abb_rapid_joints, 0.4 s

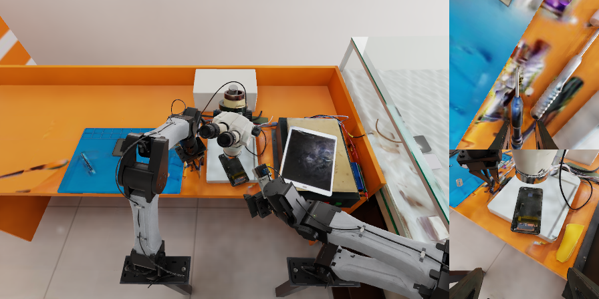R joints 54 54 30 -18 19 15, 212 -59 133, 67 39 -63, 50 -86 1, 89. L joints -12 118 84 -50 1 -44, 396 170 23, 10 -4 -99, 52 -85 9, 27. Camera -121 39 841, 57 1 -82, 1 -100 -1
T_ROB_R: MoveAbsJ [54.3,53.7,30.0,-17.9,18.6,15.1], vmax, fine, tool0;
T_ROB_R: g_MoveTo 88.8;
T_ROB_L: MoveAbsJ [-12.2,118.4,84.4,-50.3,1.2,-43.8], vmax, fine, tool0;
T_ROB_L: g_MoveTo 26.8;

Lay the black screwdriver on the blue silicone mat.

T_ROB_R: g_MoveTo 89.1;
T_ROB_L: MoveAbsJ [-12.2,119.5,83.3,-50.5,1.2,-43.8], vmax, fine, tool0;
T_ROB_L: g_MoveTo 0.0;
